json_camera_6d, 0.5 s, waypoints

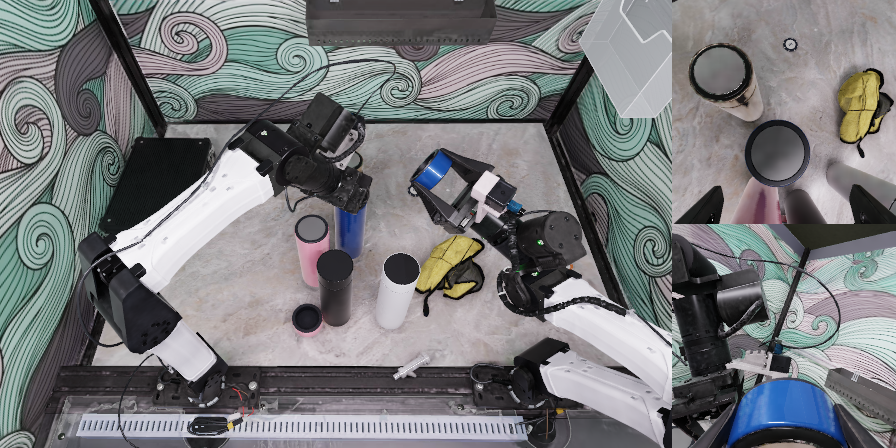R 146 -79 620, -77 -63 -5, 63 -77 8, 63. L 15 -63 740, 38 11 92, 83 41 -39, 82. Camera 858, -1 -55 -83
{"right": {"position": [0.146, -0.079, 0.620], "rotation": [0.084, -0.031, -0.996, 0.628, -0.774, 0.077], "gripper": 0.063}, "left": {"position": [0.015, -0.063, 0.740], "rotation": [0.419, -0.906, -0.062, 0.825, 0.408, -0.390], "gripper": 0.082}}

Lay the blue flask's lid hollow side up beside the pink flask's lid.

{"right": {"position": [0.146, -0.079, 0.613], "rotation": [0.109, -0.022, -0.994, 0.631, -0.771, 0.087], "gripper": 0.048}, "left": {"position": [0.034, -0.064, 0.636], "rotation": [-0.072, -0.980, -0.186, 0.558, 0.115, -0.822], "gripper": 0.098}}
